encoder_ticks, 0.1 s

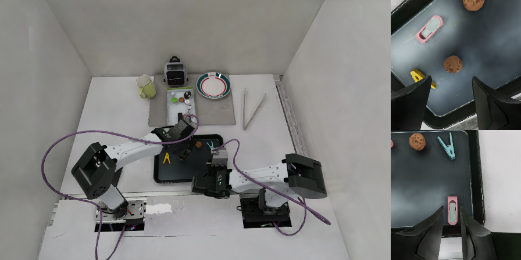R joints 82 81 39 -39 58 78, 159 -103 84, 85 -4 -53, -4 -100 2, 22. L joints -51 91 60 -30 -6 -14, 238 45 83, 38 -27 -89, -55 -83 1, 55. Camera -160 4 969, 50 -2 -87, -3 -100 1
2976,2964,2495,1604,2712,2930,22,1470,3088,2733,1701,1975,1884,55

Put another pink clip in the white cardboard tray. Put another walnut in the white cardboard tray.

2992,2971,2479,1616,2724,2957,21,1458,3081,2712,1716,1929,1829,56
